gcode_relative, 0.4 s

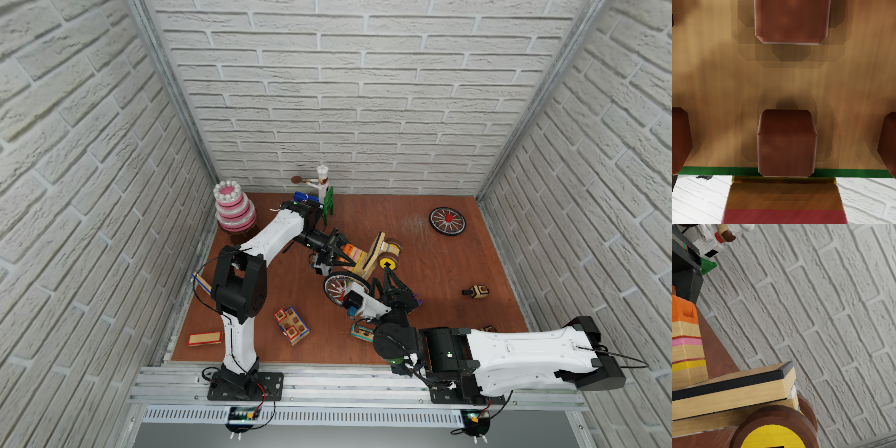R 176 -42 325, 99 14 -9, 14 -49 86, 42. L 279 14 231, -39 -90 -20, 91 -34 -25, 31. Camera -115 67 889, 62 0 -79, 1 -100 1

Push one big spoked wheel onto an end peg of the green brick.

T1 G91 G1 X7.0 Y-34.2 Z30.4 A2.9 B0.5 C-1.2 S42.4
T2 G91 G1 X-5.0 Y-5.3 Z-3.5 A3.1 B-3.1 C-1.7 S0.0
